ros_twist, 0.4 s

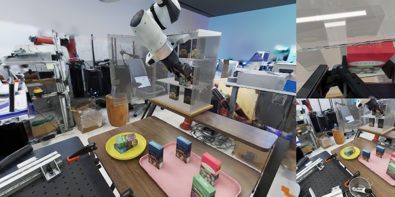R 790 68 309, 74 -9 -67, -12 -99 0, 58. Camera 230 -364 427, 58 75 -32, 79 -61 0

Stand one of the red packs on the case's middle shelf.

twist: {linear: {x: 0.001, y: 0.000, z: 0.000}, angular: {x: 0.00, y: 0.00, z: 0.00}}
gripper: {position: 0.058}
